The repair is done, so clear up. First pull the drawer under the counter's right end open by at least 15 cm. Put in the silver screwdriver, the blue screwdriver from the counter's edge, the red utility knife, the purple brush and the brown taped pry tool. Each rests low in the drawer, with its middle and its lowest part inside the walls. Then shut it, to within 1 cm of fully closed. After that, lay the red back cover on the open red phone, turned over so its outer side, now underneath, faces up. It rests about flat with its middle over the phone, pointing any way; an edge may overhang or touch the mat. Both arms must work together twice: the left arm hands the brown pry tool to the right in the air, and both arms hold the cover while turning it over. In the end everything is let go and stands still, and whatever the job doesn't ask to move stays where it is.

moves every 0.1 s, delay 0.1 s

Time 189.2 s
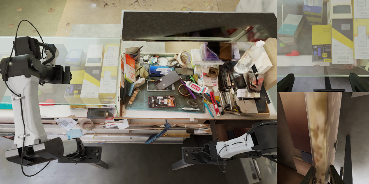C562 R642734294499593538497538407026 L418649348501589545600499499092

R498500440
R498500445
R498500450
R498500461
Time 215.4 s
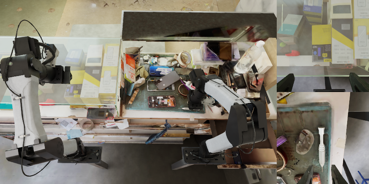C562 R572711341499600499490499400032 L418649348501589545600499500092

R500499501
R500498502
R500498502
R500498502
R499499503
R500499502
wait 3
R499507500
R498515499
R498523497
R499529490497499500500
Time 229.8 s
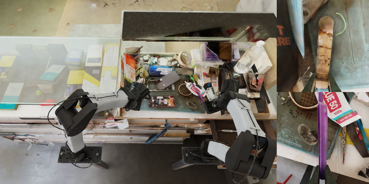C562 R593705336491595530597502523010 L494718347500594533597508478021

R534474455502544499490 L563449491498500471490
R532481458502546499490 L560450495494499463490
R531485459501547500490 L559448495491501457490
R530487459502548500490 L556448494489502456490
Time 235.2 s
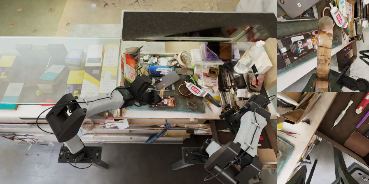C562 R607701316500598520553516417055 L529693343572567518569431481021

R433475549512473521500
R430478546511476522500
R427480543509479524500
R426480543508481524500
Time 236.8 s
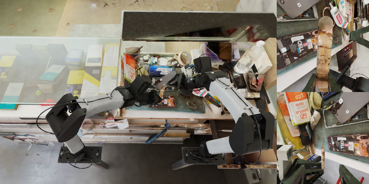C562 R541684356435572522570569481059 L529693343572567518569431481021

R492509496495498504500
R492509496495498504500
R493507496496498503500
R495505496497499502500
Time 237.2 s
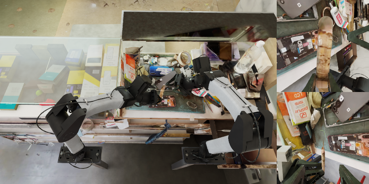C562 R540685356433571520569570480059 L529693343572567518569431481021

R497504497
R500504498
R500503499
R501502499
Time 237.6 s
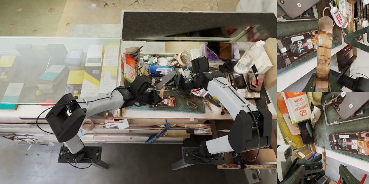C562 R539686355432571518568571479059 L529693343572567518569431481021

hold
hold
hold
hold
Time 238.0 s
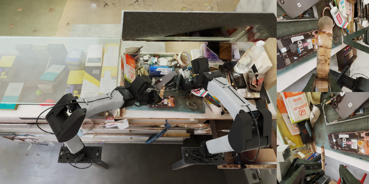C562 R539687355432571518568570478059 L529693343572567518569431481021

R494506503
R488513505
R483520505
R484525504498501499500
R488522504498502498500
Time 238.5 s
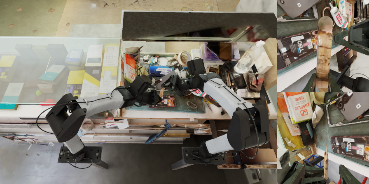C562 R534690356430569518567572482059 L529693343572567518569431481021

R491518503497503498500
R496511503498503497500
R500507502498502497500
R502505502499502498500
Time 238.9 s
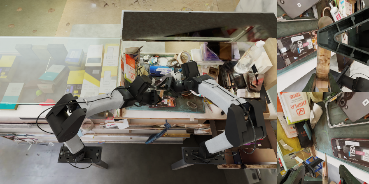C562 R531694357430569518567572481059 L529693343572567518569431481021

R502504502
R502503502
R502503502
R502503502
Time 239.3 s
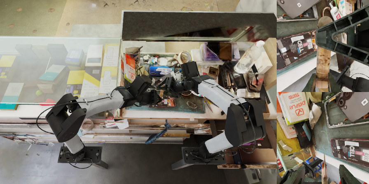C562 R531695357431570518567572480059 L529693343572567518569431481021

R502502501
hold
hold
hold
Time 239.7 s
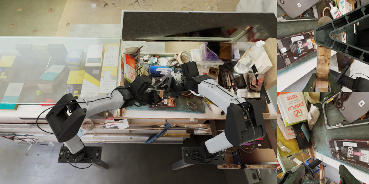C562 R531696357432571518568571479059 L529693343572567518569431481021

R500499500500500500460
R500499500500500500460
R500499500500500500462
R500499500500500500480
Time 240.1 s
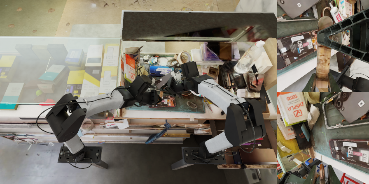C562 R531696357432571518568571479014 L529693343572567518569431481021

R500499500500500500492
R500499500500500500493
R500499500500500500493
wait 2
L500500500500500500520
L500500500500500500520
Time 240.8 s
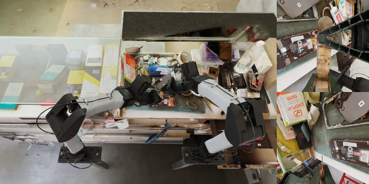C562 R531696357432571518568571479008 L529693343572567518569431481027

L500500500500500500513
hold
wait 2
L491491498
L481482496
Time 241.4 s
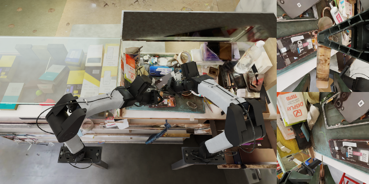C562 R531696357432571518568570479008 L528693343572567518569431481040

R509490497 L468471488503503504500
R519481494 L460467479506506508500
R538477490502507498493 L458467470513511514500
R553473489505513497493 L460466468519514519500
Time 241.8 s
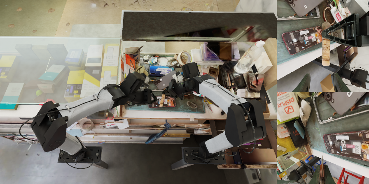C562 R535697353434574514569566472008 L517683337568571517573435478040

R564481483504518495493 L463465468523516521500
R570498475499521492493 L466465468525517522500
R572508473496522490493 L470472475524515520500
R573509473495523489493 L473477481521513518500
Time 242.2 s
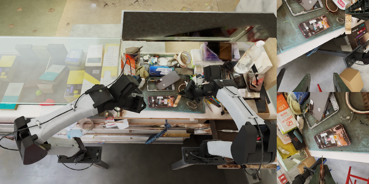C562 R556691348442577527564563456008 L504670324554582521580458456040

R574509473496522489493 L480486489516509514500
R574509472496522489493 L486492492513506511500
R572511469495521489493 L493498496508504508500
R570512467495521488493 L496502498505502506500
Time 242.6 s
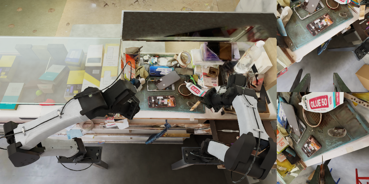C562 R582693340459584535552553433008 L498664319546584529579476444040

R566516461494521489493 L499504500502501504500
R563519455494521490493 L499505498501501504500
R556524448494521493493 L500505498501501503500
R550526444494521494493 L500505498500501503500
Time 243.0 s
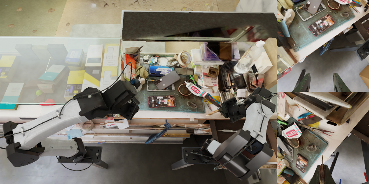C562 R608698327480590539529543415008 L497663319544584531579479442040

R544533445494519495493 L501505498
R541539449495518495493 L501505499
R535552458495514497493 L501504499
R529562464494511500493 L501504500
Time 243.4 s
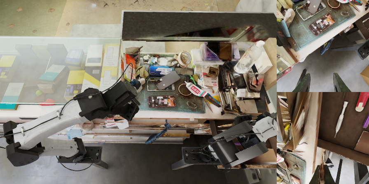C562 R625710311496592539507539408008 L497664319543585531579481442040

R519565474495508502493 L500502500
R513563480496507503493
R503553492497504503493
R497546500498502503493
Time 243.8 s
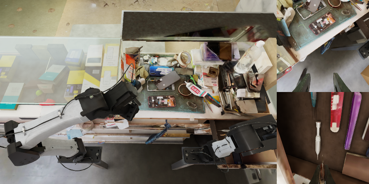C562 R633728306500593536499536407008 L497664318543585530579481442040

R494535504
R492529505498501503493
R492517503
R493510500
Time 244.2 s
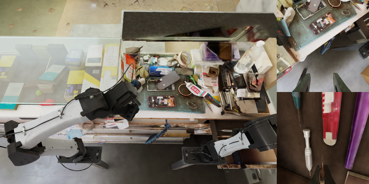C562 R633739307500594535498535406008 L497664318543585530579481442040

R495505498499501501515
R495504498499500501515
R495504498500500501511
R495504498
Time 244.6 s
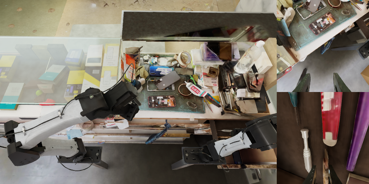C562 R633740307499594534497534406021 L497664318543585530579481442040

R496504499
R497502499
hold
hold
